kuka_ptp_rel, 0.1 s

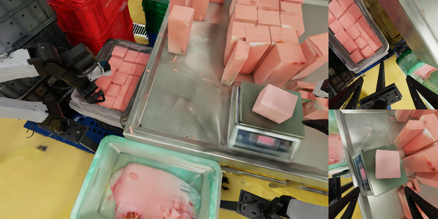R joints -8 85 96 -89 -33 -87, 281 -385 248, 25 52 -82, 97 -18 18, 94. L joints -37 60 47 -63 -1 -7, 163 325 83, 21 -12 -97, -49 -87 0, 93. Camera -81 -73 705, 40 16 -90, 37 -93 0

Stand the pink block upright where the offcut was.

R: GRIP(94.6)
L: PTP_REL {A1 4.58, A2 0.20, A3 -0.82, A4 1.22, A5 0.54, A6 2.12}
L: GRIP(94.2)
